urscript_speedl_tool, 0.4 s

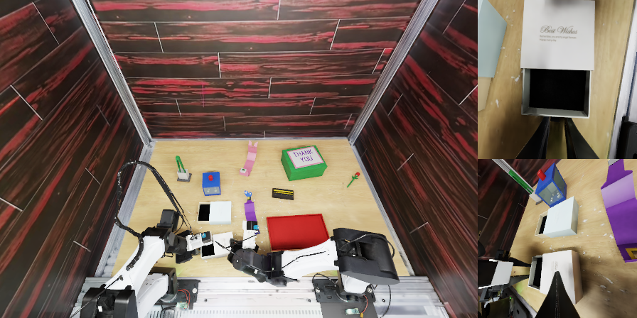R -35 813 272, -55 51 67, 77 62 16, 0. L -169 864 257, 47 87 11, 20 1 -98, 23. Camera 883, -1 77 64, 100 1 0

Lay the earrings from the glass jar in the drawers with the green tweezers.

speedl(in_tool([0.000, 0.000, 0.000, 0.00, -0.01, 0.00]), a=5) # right
rq_move(255) # right
speedl(in_tool([0.001, -0.001, -0.001, 0.00, 0.00, 0.00]), a=5) # left
rq_move(191) # left
